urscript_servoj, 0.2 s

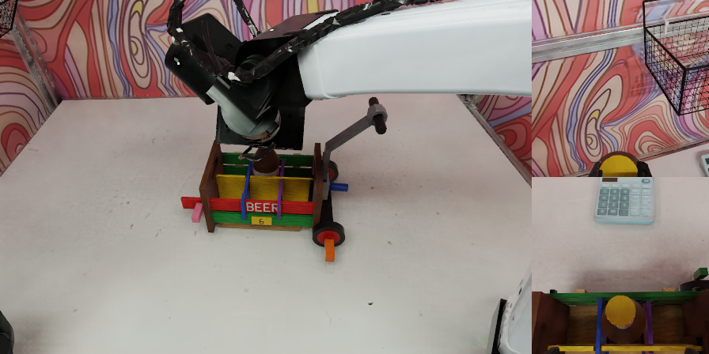R joints 57 98 82 -44 41 52, 317 -20 188, 75 -4 -66, -10 -99 -4, 68. L joints 0 99 121 -34 13 10, 499 269 469, 95 -22 -21, -25 -96 -12, 20. Camera -127 -34 495, 74 2 -68, 0 -100 -3
servoj([0.9953, 1.7144, 1.4396, -0.7663, 0.7095, 0.9071]) # right
rq_move(73) # right
servoj([-0.0038, 1.7320, 2.1182, -0.5912, 0.2230, 0.1763]) # left
rq_move(201) # left

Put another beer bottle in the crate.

rq_move(71) # right
servoj([-0.0307, 1.5901, 2.0496, -0.5500, 0.1703, 0.1536]) # left
rq_move(255) # left
